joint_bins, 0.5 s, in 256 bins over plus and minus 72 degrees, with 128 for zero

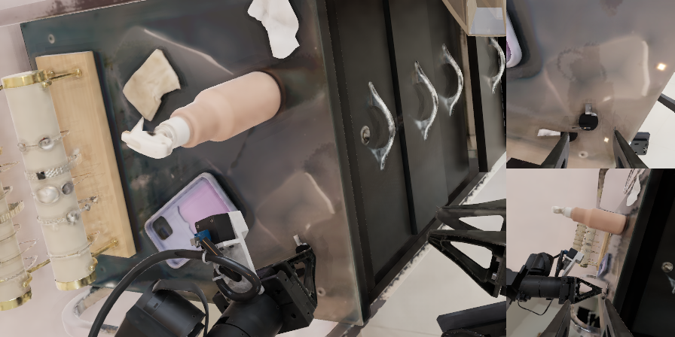R joints 58 84 38 50 7 77, 253 141 955, 62 78 8, 21 -7 -97, 29. L joints 28 89 97 -90 5 27, 256 350 924, 16 -1 -99, 2 -100 1, 39. Camera 421 -149 1543, -6 62 -79, -45 -72 -53

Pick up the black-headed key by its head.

135 181 166 165 137 132 49 128 129 128 128 128 128 105
